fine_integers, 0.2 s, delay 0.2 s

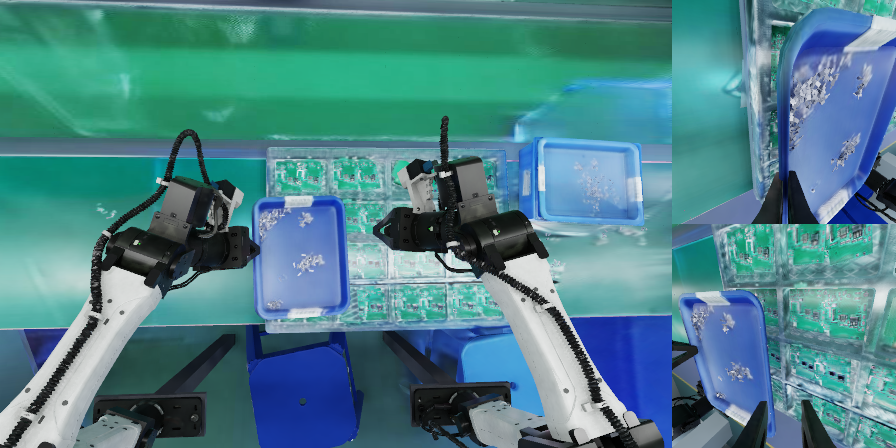R 348 -132 154, 7 54 -84, -4 -84 -54, 24. L 318 102 111, 0 -53 -85, 5 -85 53, 4. Camera 295 -2 816, 10 -7 -99, -1 -100 7
34810,-13212,15357,-25685,750,-709,2382,31810,10156,11093,25797,685,-239,400

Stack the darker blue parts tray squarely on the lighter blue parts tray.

32626,-10662,17164,-25419,147,137,2396,31647,8735,10896,25349,64,-198,0
